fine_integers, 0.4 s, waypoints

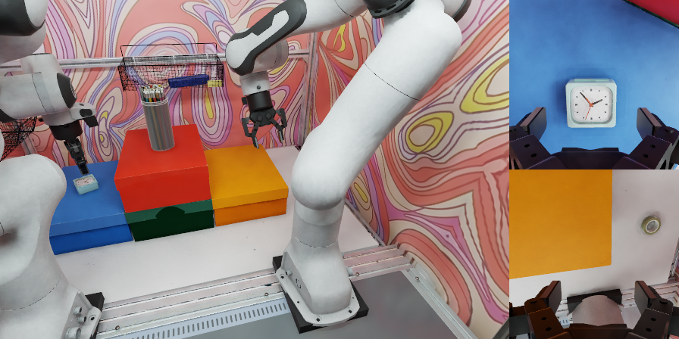R 323 -283 254, -35 -15 -93, -4 -98 18, 69. L 414 298 196, 1 -3 -100, -91 -41 0, 85. Camera -460 -37 644, 83 -21 -52, -25 -97 0
32265,-28311,25389,29246,-1080,-5176,6938,41398,29849,19640,26265,-16957,362,8484

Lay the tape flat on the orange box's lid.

31919,-41128,14443,28766,-807,-9320,7000,41422,29857,19649,26263,-16960,358,8479
